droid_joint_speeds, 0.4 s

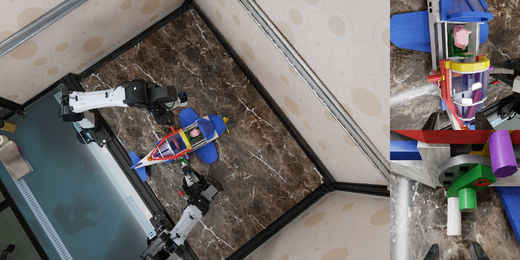R joints 12 85 35 -20 -41 -65, 238 -144 60, 10 70 -71, 99 -14 0, 31. L joints -29 98 98 -71 19 -25, 303 74 241, 11 -44 -89, -16 -89 42, 34. Camera 262 -157 1346, 9 12 -99, 81 -59 0

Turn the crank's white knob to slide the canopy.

[0.12, 0.11, -0.05, 0.26, 0.04, 0.14, 0.68, 0.00, 0.00, 0.00, 0.00, 0.00, 0.00, 0.63]
